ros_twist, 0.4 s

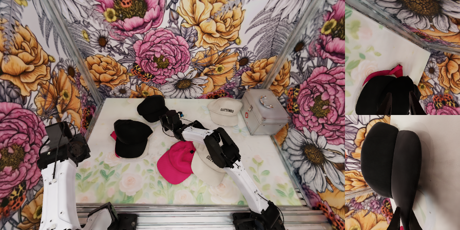R 550 124 44, 75 52 -41, -35 -22 -91, 11. L 262 441 210, 57 29 -77, 68 36 64, 26. Camera -61 58 795, 64 -1 -76, -1 -100 0

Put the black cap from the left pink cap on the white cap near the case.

right_twist: {linear: {x: -0.003, y: -0.004, z: 0.047}, angular: {x: 0.14, y: -0.19, z: -0.01}}
right_gripper: {position: 0.000}
left_twist: {linear: {x: 0.000, y: 0.000, z: 0.000}, angular: {x: 0.00, y: 0.00, z: 0.00}}
left_gripper: {position: 0.026}
